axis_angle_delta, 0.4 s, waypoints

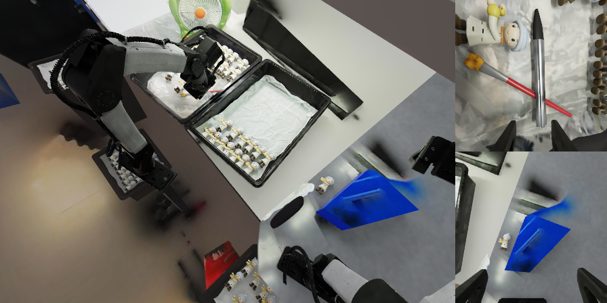R 271 -352 314, 47 1 -88, 0 -100 -1, 94. L 347 304 78, 37 20 -91, 92 -23 32, 37. Camera -84 -76 715, 37 23 -90, 53 -85 0

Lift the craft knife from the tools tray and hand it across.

left position: 1.3 -0.3 -0.8; rotation: -0.45 -0.89 -0.10 2.2; gripper: 3.7
